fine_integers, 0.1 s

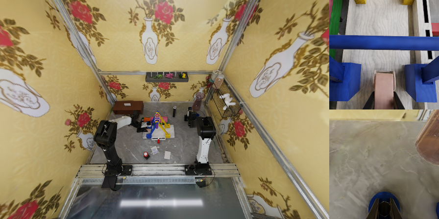R 513 -305 26, 82 -1 -58, -1 -100 0, 16. L 326 126 51, 0 -57 -82, -100 -3 2, 23. Camera -134 -53 893, 65 0 -76, 0 -100 -1
51260,-30465,2632,27852,-60,14440,1556,32648,12562,5148,19051,-18331,5824,2309

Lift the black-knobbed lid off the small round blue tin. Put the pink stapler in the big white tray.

51261,-30465,2637,27854,-35,14457,0,32871,12092,4502,18858,-18443,6170,0
